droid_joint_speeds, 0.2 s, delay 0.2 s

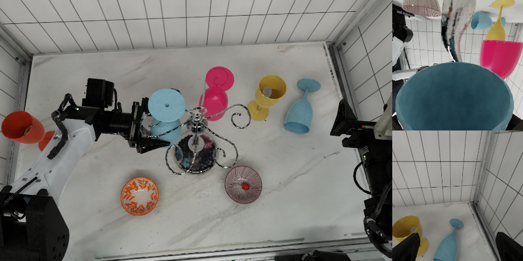R joints -10 55 45 0 1 -3, 357 -369 310, 97 -18 -19, -17 -98 5, 92. L joints -9 116 86 -41 84 -111, 375 70 201, -13 -99 -11, 99 -13 -6, 80. Camera 162 26 802, 32 -5 -95, -8 -100 2

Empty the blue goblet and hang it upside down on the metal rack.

[0.00, 0.00, 0.00, 0.00, 0.00, 0.00, 0.00, 0.05, -0.10, -0.15, -0.18, 0.02, 0.34, 0.21]
